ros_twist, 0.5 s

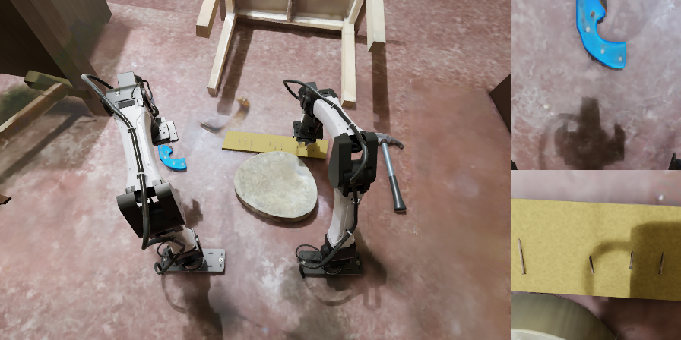R 410 -146 92, 8 1 -100, -4 -100 -2, 17. L 287 325 243, 21 9 -97, 34 -94 -1, 91. Camera -162 40 915, 48 -1 -88, 2 -100 2

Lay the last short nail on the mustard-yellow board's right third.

right_twist: {linear: {x: -0.082, y: 0.075, z: 0.094}, angular: {x: -0.03, y: -0.35, z: 0.00}}
right_gripper: {position: 0.092}
left_twist: {linear: {x: 0.000, y: 0.000, z: 0.000}, angular: {x: 0.00, y: 0.00, z: 0.00}}
left_gripper: {position: 0.092}
